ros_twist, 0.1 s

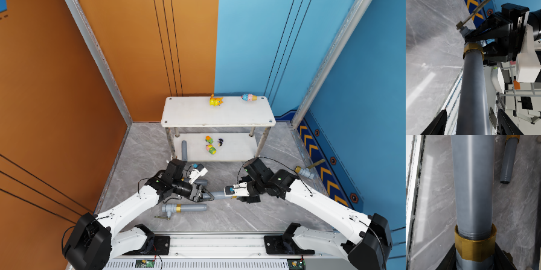R 173 -93 148, 16 46 -88, 96 12 24, 41. L 147 36 177, -16 -91 -39, -43 -29 86, 60. Camera -124 53 893, 65 1 -76, 0 -100 -1

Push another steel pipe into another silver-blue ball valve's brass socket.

right_twist: {linear: {x: 0.000, y: 0.000, z: 0.000}, angular: {x: 0.00, y: 0.00, z: 0.00}}
right_gripper: {position: 0.000}
left_twist: {linear: {x: 0.004, y: 0.000, z: 0.001}, angular: {x: -0.02, y: -0.02, z: 0.02}}
left_gripper: {position: 0.062}
